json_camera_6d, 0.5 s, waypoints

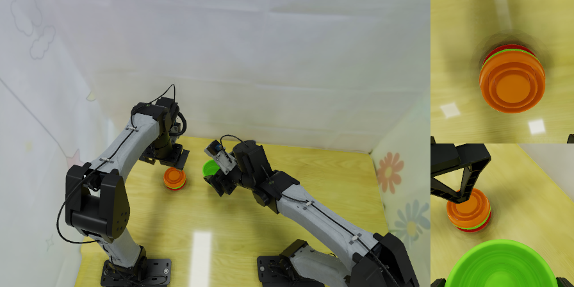R 0 80 770, -62 -6 78, 61 -66 43, 77. L -153 68 814, 0 55 83, 97 21 -14, 92. Camera 852, 1 -54 -84
{"right": {"position": [0.000, 0.080, 0.770], "rotation": [-0.490, -0.748, -0.448, 0.613, -0.661, 0.434], "gripper": 0.077}, "left": {"position": [-0.153, 0.068, 0.814], "rotation": [0.248, -0.807, 0.536, 0.969, 0.207, -0.137], "gripper": 0.092}}

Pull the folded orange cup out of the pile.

{"right": {"position": [0.000, 0.080, 0.770], "rotation": [-0.489, -0.748, -0.448, 0.614, -0.660, 0.432], "gripper": 0.063}, "left": {"position": [-0.140, 0.104, 0.866], "rotation": [0.295, -0.798, 0.525, 0.955, 0.252, -0.154], "gripper": 0.092}}
